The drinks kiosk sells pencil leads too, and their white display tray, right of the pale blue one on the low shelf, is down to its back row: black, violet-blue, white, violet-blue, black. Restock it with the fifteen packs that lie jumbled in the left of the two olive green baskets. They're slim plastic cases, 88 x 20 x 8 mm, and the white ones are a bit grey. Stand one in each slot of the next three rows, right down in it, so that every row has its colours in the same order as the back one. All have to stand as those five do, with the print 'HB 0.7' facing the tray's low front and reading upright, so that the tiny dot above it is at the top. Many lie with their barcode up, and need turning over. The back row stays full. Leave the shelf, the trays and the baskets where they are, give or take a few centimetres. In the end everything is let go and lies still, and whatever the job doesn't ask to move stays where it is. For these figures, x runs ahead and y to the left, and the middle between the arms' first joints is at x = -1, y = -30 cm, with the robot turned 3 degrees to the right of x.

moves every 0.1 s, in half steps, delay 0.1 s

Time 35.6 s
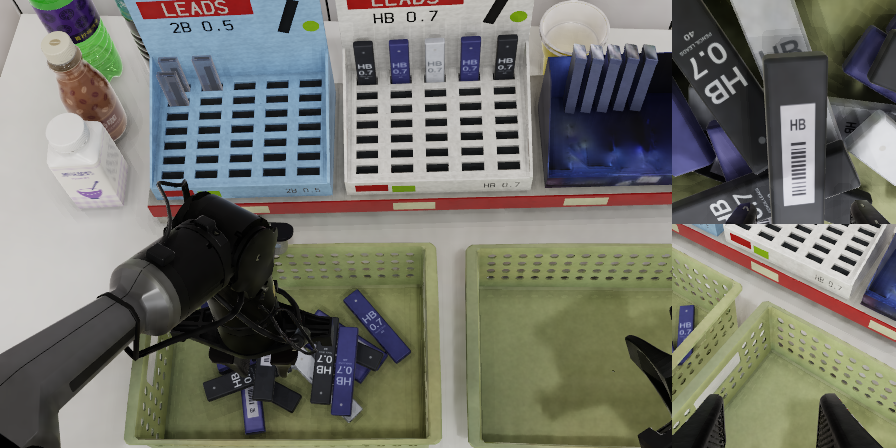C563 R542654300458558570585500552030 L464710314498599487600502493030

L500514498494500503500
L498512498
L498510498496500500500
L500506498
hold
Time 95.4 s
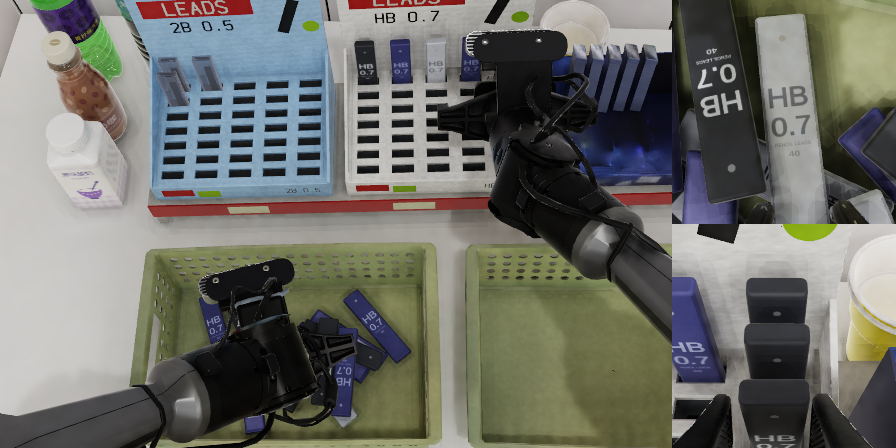C563 R526690379502558581600500497025 L467714317489594532597504523019

L500500500500500500494
L500500500500500500504
R499488488 L500500500
R497476476
R498456458 L500486502
R498434442 L500474502
R497442450 L500474504
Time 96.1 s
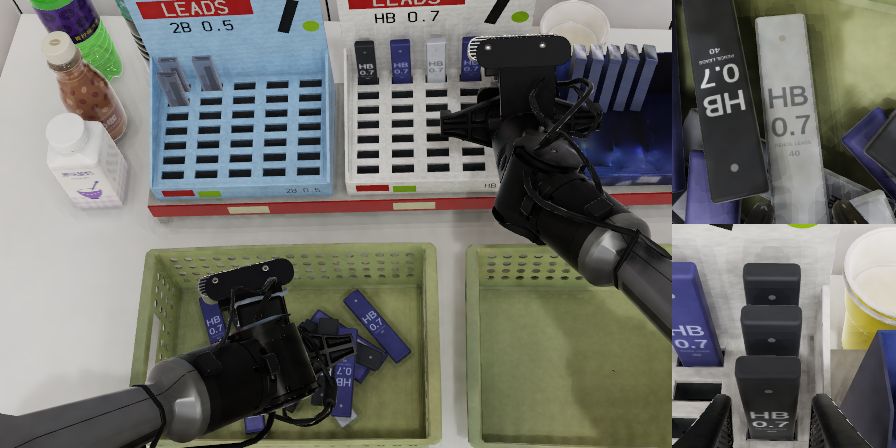C563 R527687376502558581600499498025 L466714317488594531597505523019

R499452448497506506500 L507446507
R500462444491512513500 L509420511506500495500
R501470452489512513500 L509426511506500495500
R499476456488512515500 L507422509508506499500
R496484460486514520500 L507414509510512501500
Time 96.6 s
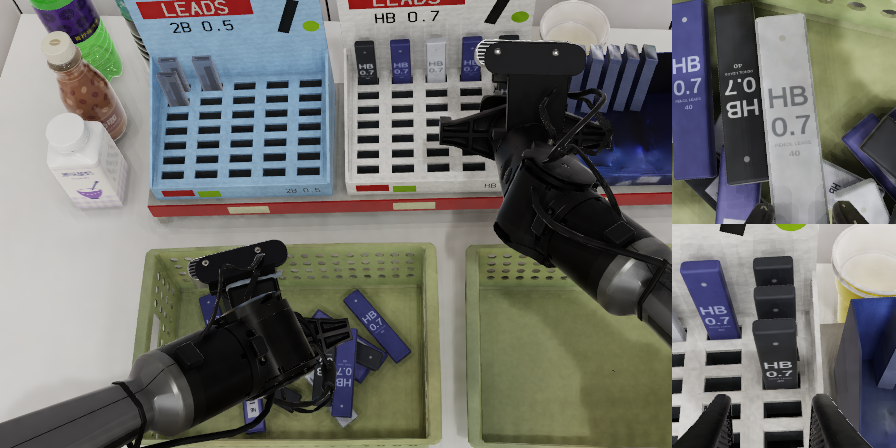C563 R526679366502561579600505493025 L466705317486594531597506525019

R494488464488512517500 L507418509510514501500
R490488463484512522500 L505430514517522504500
R486486461483514526500 L504442518521530510500
R479484458479514530500 L506450521528536515500
R473484455477514531500 L509454525530538517500
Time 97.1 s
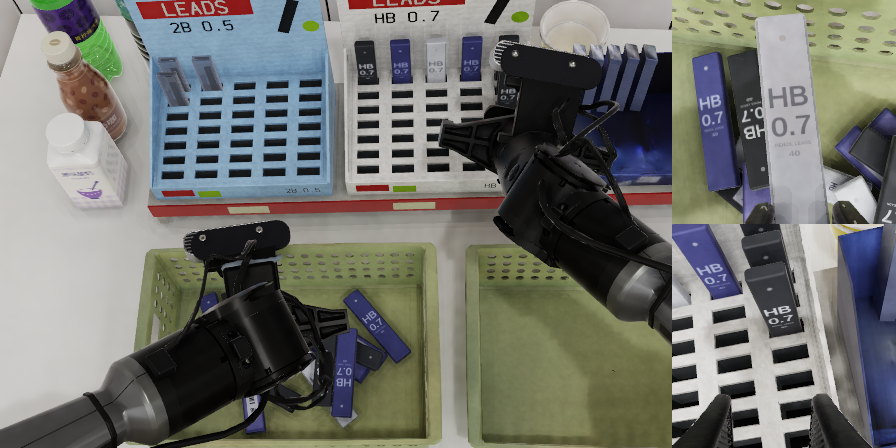C563 R525679360500569572597518482025 L466693318486591538599510513019

R469482453477512531500 L511460525530538517500
R465482451477510531500 L512464523530538517500
R460482448475508531500 L516466522530540517500
R458480446475506533500 L522466522530542515500
R454476445475504533500 L530466519530544513500
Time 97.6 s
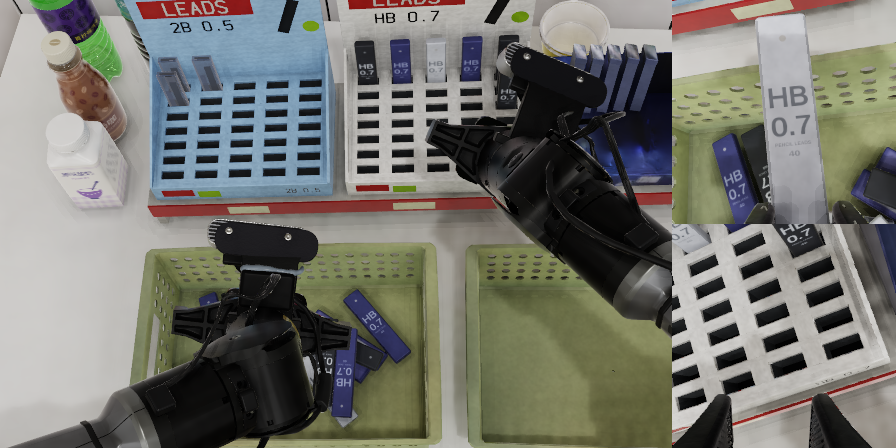C563 R519678352491579560589534469025 L466688322484581556597524492019

R452474443475502533500 L534466517528544513500
R448470441475500531500 L537466512528544513500
R445468439473498531500 L539466510528544513500
R445464437473496531500 L543466508527544511500
R443460434473494533500 L547466505527544511500
